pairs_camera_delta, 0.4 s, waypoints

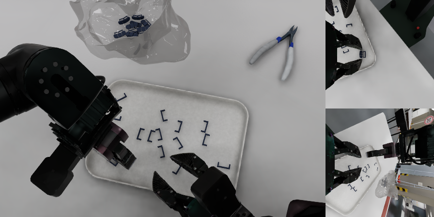R 6 109 801, -56 -38 74, 72 -66 21, 37. L -95 92 875, 9 34 93, -80 -53 27, 36. Camera 852, -7 -37 -92

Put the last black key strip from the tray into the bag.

R: position x=-2 y=-4 z=+2 rotation rx=+0.0 ry=+0.0 rz=+0.0 | L: position x=+1 y=+1 z=+1 rotation rx=-0.3 ry=+0.2 rz=-0.4 grip=-20
